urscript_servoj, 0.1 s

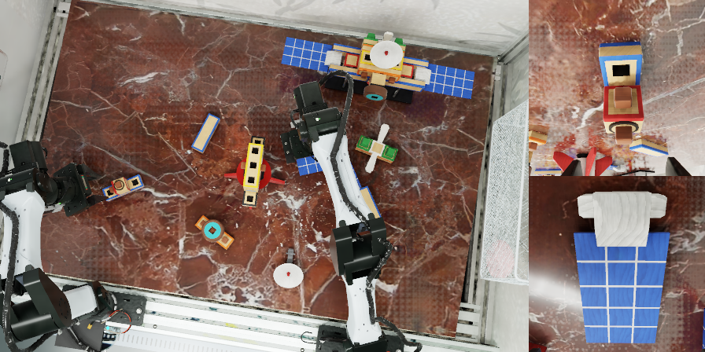R joints 23 135 121 -74 0 1, 435 -124 70, 5 2 -100, 36 -93 0, 90. L joints 26 86 56 -59 29 -94, 262 340 95, 24 -44 -87, 87 50 -1, 47. Camera 126 -62 1361, 17 3 -98, 15 -99 0
servoj([0.3932, 2.3597, 2.1199, -1.2862, 0.0047, 0.0196]) # right
rq_move(13) # right
servoj([0.4497, 1.5065, 0.9856, -1.0220, 0.5123, -1.6468]) # left
rq_move(129) # left

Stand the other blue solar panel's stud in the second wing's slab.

servoj([0.3925, 2.3684, 2.0787, -1.2329, 0.0024, 0.0193]) # right
rq_move(11) # right
servoj([0.4497, 1.5065, 0.9856, -1.0207, 0.5123, -1.6468]) # left
rq_move(127) # left
